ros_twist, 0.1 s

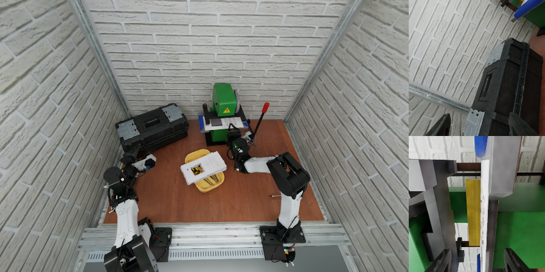R 502 -96 192, 100 9 0, 0 0 -100, 53. L 313 337 259, 96 -27 0, -13 -47 -87, 59. Camera -105 83 900, 62 -3 -79, -2 -100 3

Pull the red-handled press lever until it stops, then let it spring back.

right_twist: {linear: {x: -0.070, y: -0.145, z: 0.061}, angular: {x: -1.35, y: -0.09, z: -0.02}}
right_gripper: {position: 0.054}
left_twist: {linear: {x: 0.000, y: 0.000, z: 0.000}, angular: {x: 0.00, y: 0.00, z: 0.00}}
left_gripper: {position: 0.060}
